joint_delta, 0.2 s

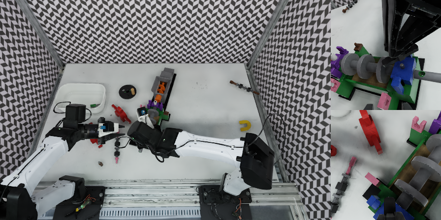R joints 68 89 65 -27 26 37, 222 41 152, 61 35 -71, 40 -91 -9, 6. L joints -9 61 35 -24 56 67, 221 130 159, 21 -88 -42, -94 -7 -32, 25. Camera -119 -39 880, 52 -1 -85, -1 -100 1

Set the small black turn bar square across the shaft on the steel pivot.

R504518498500524500494 L514515499458527545501
